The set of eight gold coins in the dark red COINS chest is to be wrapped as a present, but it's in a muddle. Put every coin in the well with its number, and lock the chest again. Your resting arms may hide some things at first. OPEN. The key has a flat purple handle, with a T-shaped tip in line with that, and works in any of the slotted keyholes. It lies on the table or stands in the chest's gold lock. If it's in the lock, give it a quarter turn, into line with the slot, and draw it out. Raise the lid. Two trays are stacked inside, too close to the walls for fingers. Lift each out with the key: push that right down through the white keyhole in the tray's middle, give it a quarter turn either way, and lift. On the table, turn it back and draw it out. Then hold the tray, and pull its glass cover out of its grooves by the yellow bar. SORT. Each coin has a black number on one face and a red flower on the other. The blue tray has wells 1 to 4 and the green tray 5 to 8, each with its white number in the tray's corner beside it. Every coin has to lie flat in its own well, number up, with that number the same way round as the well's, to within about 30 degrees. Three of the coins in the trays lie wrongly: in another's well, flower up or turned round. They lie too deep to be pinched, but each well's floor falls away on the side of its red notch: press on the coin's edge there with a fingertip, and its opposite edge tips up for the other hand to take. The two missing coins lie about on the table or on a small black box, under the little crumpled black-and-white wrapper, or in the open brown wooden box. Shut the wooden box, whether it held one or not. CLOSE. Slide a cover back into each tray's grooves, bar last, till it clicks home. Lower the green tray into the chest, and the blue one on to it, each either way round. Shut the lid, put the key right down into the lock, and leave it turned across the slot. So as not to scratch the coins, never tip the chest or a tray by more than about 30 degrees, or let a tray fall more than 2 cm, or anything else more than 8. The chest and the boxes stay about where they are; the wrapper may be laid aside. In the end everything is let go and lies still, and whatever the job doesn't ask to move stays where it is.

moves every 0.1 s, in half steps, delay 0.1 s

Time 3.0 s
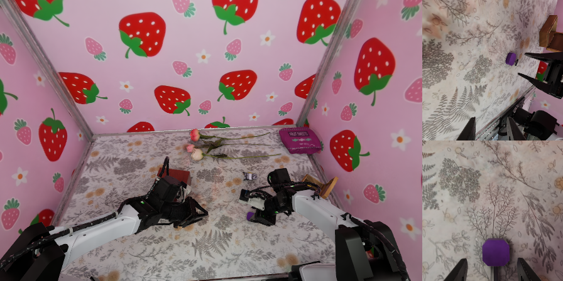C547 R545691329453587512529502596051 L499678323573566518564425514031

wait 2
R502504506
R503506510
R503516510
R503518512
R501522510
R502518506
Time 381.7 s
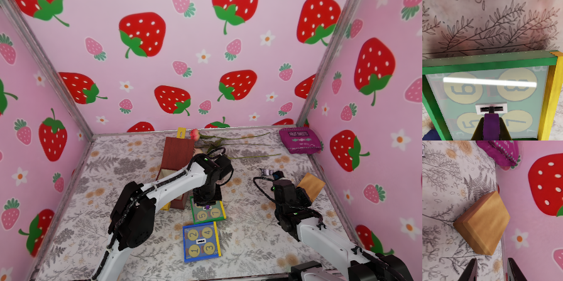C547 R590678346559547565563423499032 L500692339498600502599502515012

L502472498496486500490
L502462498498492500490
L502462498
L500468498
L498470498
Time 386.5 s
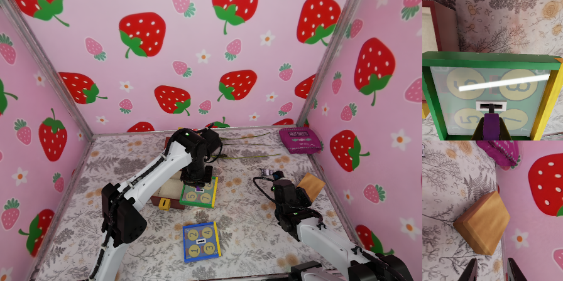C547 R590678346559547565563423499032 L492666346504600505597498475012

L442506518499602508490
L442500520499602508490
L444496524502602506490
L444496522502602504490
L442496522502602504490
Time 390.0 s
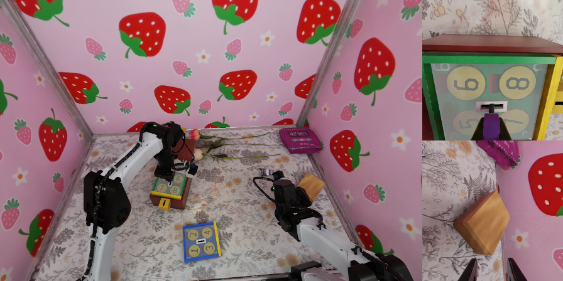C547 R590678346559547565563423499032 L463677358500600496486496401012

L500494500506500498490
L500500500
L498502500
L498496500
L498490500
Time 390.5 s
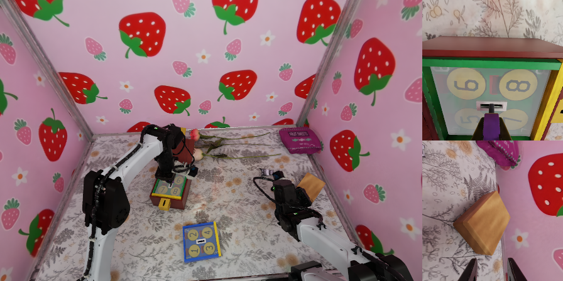C547 R590678346559547565563423499032 L463680358501600496486496401012

L498482502
L498482500
L498482498
L498480500
L498480500
L498482500
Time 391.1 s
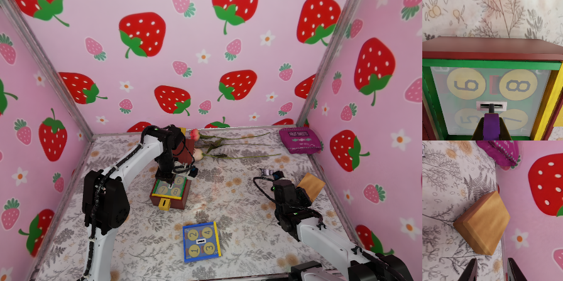C547 R590678346559547565563423499032 L463679358501600496486496401012

L498484500
L498490500
L500498502
L500502502
L500504502
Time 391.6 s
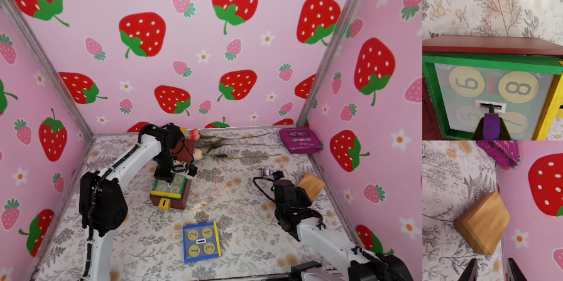C547 R590678346559547565563423499032 L463677358501600498486498401012

L502504502
L502504502
L502504502
L502504502
L502504502
L502504502
L502504502
L502518502
L500532502
L500544504
L500544502
L500528500
L500524500
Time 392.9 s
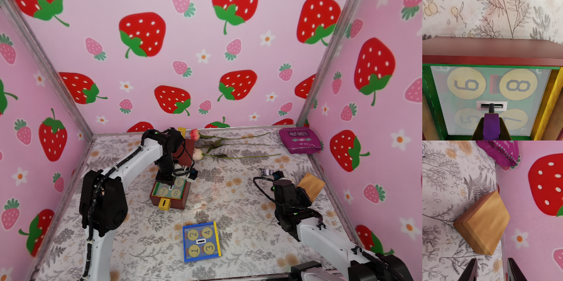C547 R590678346559547565563423499032 L463685358501600498486498401012

L498522500
L498524500
L498520500
L498518500
L498520498
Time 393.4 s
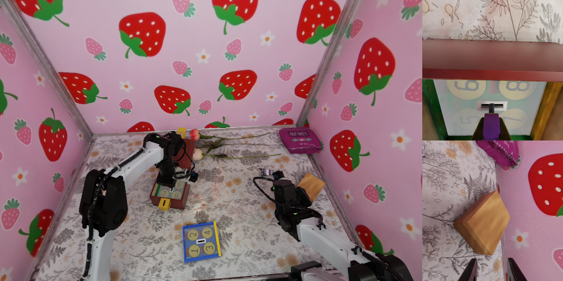C547 R590678346559547565563423499032 L463688358501600498486499401012

L498516498
L498518498
L498520498
L498522498
L498520498
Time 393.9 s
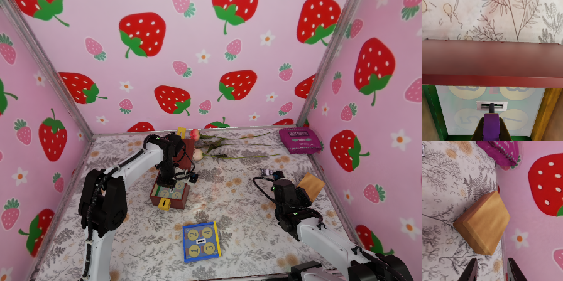C547 R590678346559547565563423499032 L463689358502600499486500401012

L498520498
L498520498
L498520498
L498520498
L498520498
L498518498
L498516498
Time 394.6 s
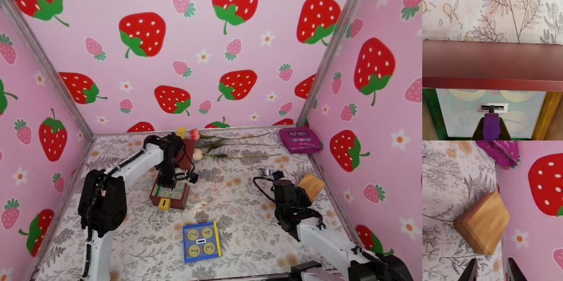C547 R590678346559548565563423499032 L463690358502600500486500401012

L498514498
L498514498
L498514498
L498514498
L498512498
L498512498
L498512498
L498512498
L498510498
L498510498
L498510498
L498510498
L498510498
L498510498
L498510498496456500490
L498510500496412500490
L498510500496374500490
L498510500496352500490
L498510500496342500490
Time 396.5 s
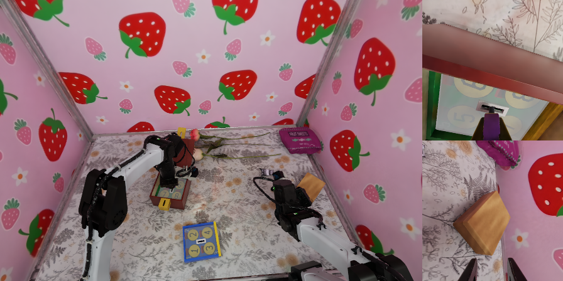C547 R590678346559548565563423499032 L463690359501600500539500408012

L496510500498336498490
L496510500498334498490
L496510500498334498490
L496510500498378498490
L498510500496420500490
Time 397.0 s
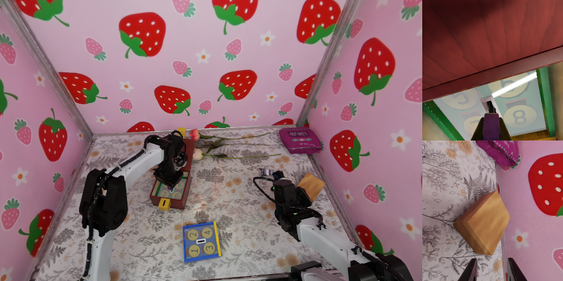C547 R590678346559548565563423499032 L463690359500600502595501468012

L498512498496454498490
L498512498496472498490
L498500498496482498490
L498490498496486500490
L498482498496486500490
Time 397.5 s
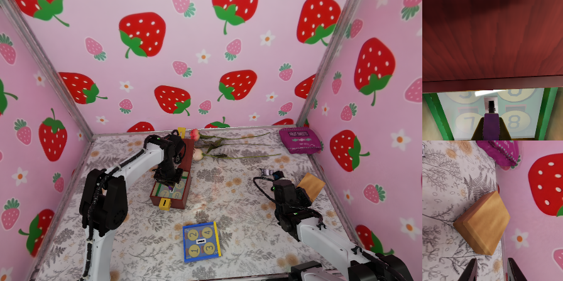C547 R590678346559548565563423499032 L463690359500600501598501479012

L498472498496488500490
L496474498498490498490
L496476498500492498490
L496476498500492498490
L496476498500492498490
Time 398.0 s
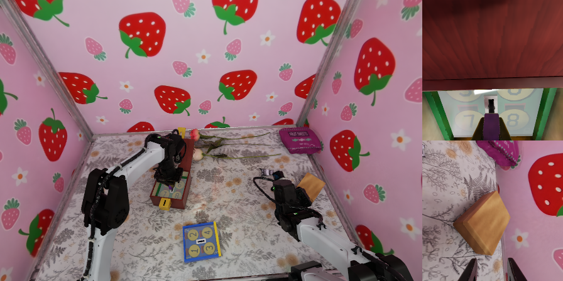C547 R590678346559548565563423499032 L463690359499600500598501481012

L496476498500492498490
L496476498500492498490
L496478498500494498490
L498480498
L498484498
L500486498
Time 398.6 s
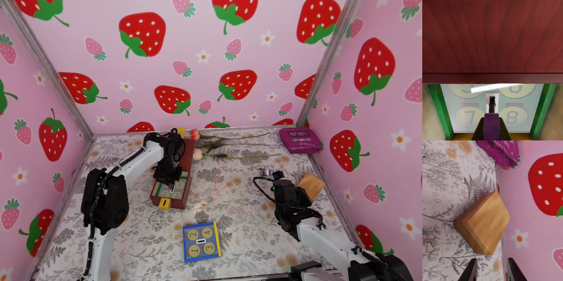C547 R590678346559548565563423499032 L463688359500600499599500484012

L500490500
L500490500
L500490500
L500492500
L500492500
L500492500
L500492500
L500494500
hold
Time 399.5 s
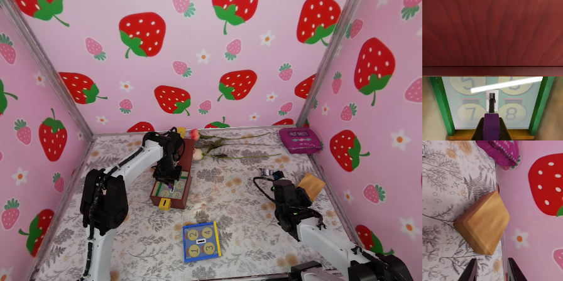C547 R590678346559548565563423499032 L463687359500600500599500484012

hold
L500504500
L500504498
hold
L500504498
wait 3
L500492498
L500480498
L500438500
L502400502
L518398475500518500490
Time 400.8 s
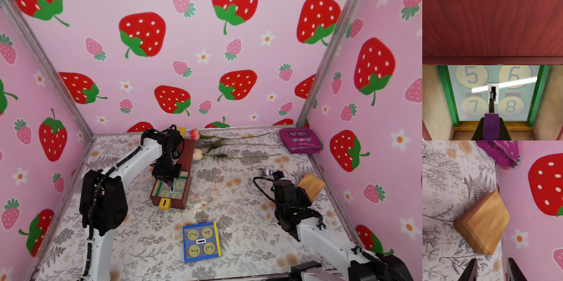C547 R590678346559548565563423499032 L463678361501600503599500484012

L533424438494538502490
L546474395485560507490
L567490379488574503490
L574498377494580502490
L575500389498582498490
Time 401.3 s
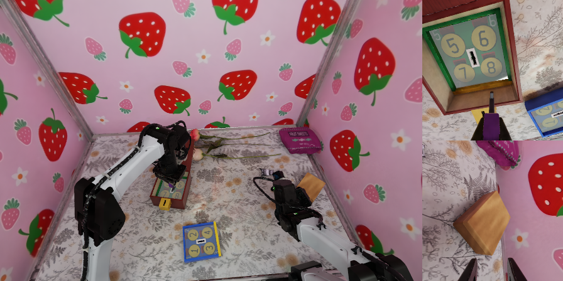C547 R590678346559548565563423499032 L471668343498600498588501452012

L578504402502582494490
L579508406502582494490
L577524408502580494490
L577536410502580494490
L575552411500580494490
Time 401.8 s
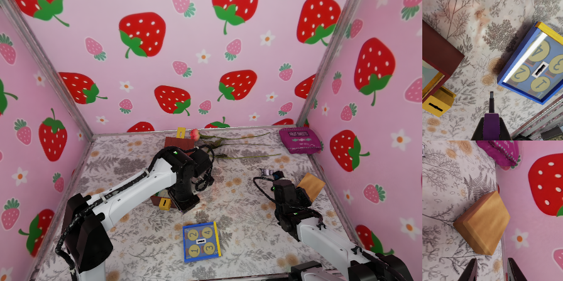C547 R590678346559548565563423499032 L484670321498600498551500414012

L577556416501580492490
L567574433503562490490
L558590450503542490490
L540568475503522490490
L534538497503508488490
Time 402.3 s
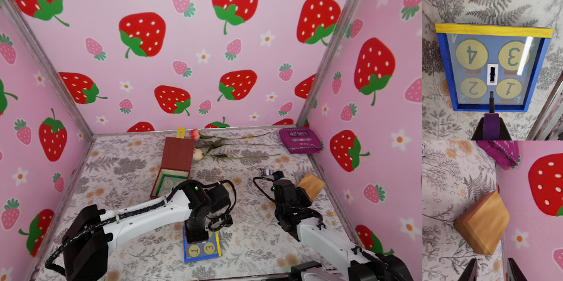C547 R590678346559548565563423499032 L493684305496600498514498401012

L527516508503502490490
L520512504500502494490
L514512499
L512512499
L510512499
